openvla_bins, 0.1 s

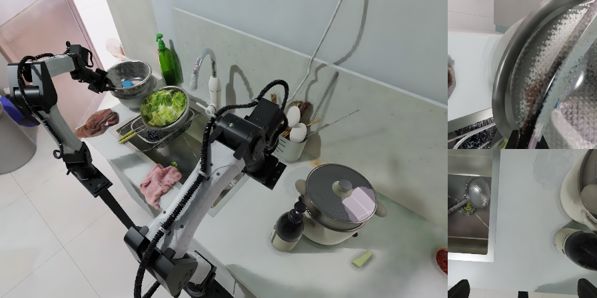R 88 54 628, 25 32 92, 80 46 -38, 92. L -525 -288 1115, 34 15 93, 42 -91 -1, 13. Camera 812, -1 -63 -77

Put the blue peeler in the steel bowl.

128 128 128 128 128 128 252 128 129 129 128 128 128 0
